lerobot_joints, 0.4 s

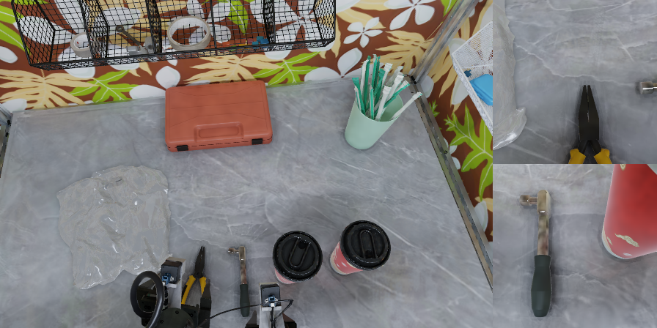R joints 77 90 59 -51 40 78, 170 -48 106, 64 -4 -77, -7 -100 -1, 39. L joints -52 73 25 4 -27 -24, 253 104 79, 75 -23 -62, -29 -96 2, 90. Camera 148 -7 799, 43 -6 -90, -13 -99 0
{"right_j1.pos": 76.8, "right_j2.pos": 89.7, "right_j3.pos": 58.5, "right_j4.pos": -50.6, "right_j5.pos": 39.6, "right_j6.pos": 78.2, "right_grip.pos": 43, "left_j1.pos": -51.7, "left_j2.pos": 73.4, "left_j3.pos": 25.4, "left_j4.pos": 4.2, "left_j5.pos": -26.8, "left_j6.pos": -24.0, "left_grip.pos": 99}

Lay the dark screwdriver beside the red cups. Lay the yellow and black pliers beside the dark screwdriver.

{"right_j1.pos": 76.8, "right_j2.pos": 89.7, "right_j3.pos": 58.5, "right_j4.pos": -50.6, "right_j5.pos": 39.6, "right_j6.pos": 78.2, "right_grip.pos": 44, "left_j1.pos": -51.7, "left_j2.pos": 73.4, "left_j3.pos": 25.4, "left_j4.pos": 3.8, "left_j5.pos": -26.9, "left_j6.pos": -24.4, "left_grip.pos": 100}
